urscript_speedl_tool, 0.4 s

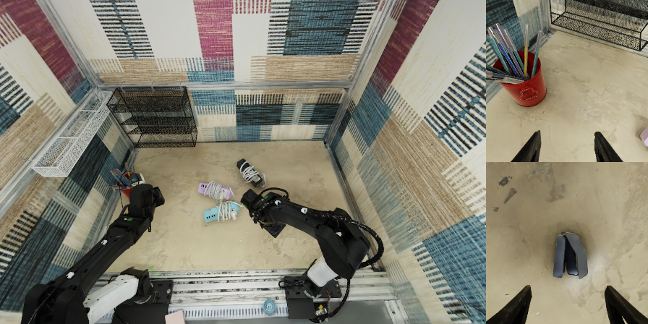R 109 827 341, 21 95 21, 71 0 -71, 73. L -383 722 432, -30 51 81, 92 -8 39, 52. Camera 890, -1 78 63, 100 1 0

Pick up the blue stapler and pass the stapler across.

speedl(in_tool([-0.001, 0.014, 0.065, -0.04, -0.01, -0.02]), a=5) # right
rq_move(57) # right
speedl(in_tool([-0.012, 0.093, -0.058, -0.52, -0.38, -0.26]), a=5) # left
rq_move(116) # left
